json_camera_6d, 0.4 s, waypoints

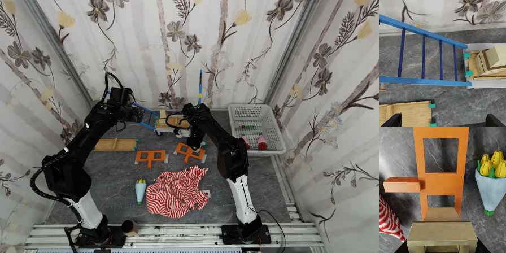R 33 94 923, 1 63 78, 33 -73 59, 49. L -282 -59 885, 6 -4 100, 100 6 -5, 81. Camera 891, 0 -63 -77
{"right": {"position": [0.033, 0.094, 0.923], "rotation": [-0.943, -0.254, 0.214, 0.332, -0.733, 0.594], "gripper": 0.049}, "left": {"position": [-0.282, -0.059, 0.885], "rotation": [0.056, -0.997, -0.045, 0.997, 0.059, -0.054], "gripper": 0.081}}

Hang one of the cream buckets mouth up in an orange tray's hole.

{"right": {"position": [0.035, 0.105, 0.934], "rotation": [-0.941, -0.262, 0.214, 0.339, -0.734, 0.589], "gripper": 0.038}, "left": {"position": [-0.282, -0.059, 0.885], "rotation": [0.059, -0.997, -0.046, 0.997, 0.061, -0.053], "gripper": 0.081}}
